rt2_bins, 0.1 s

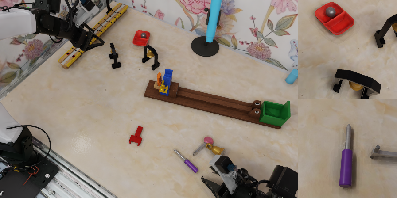R 245 -174 35, 19 83 -52, 98 -21 3, 40. L 428 363 139, 69 -33 -64, -37 -92 8, 75. Camera -7 -140 714, 46 30 -83, 54 -84 -1

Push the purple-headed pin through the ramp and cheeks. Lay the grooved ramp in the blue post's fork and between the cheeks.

0 128 128 128 128 127 128 147 129 137 125 131 130 137 48
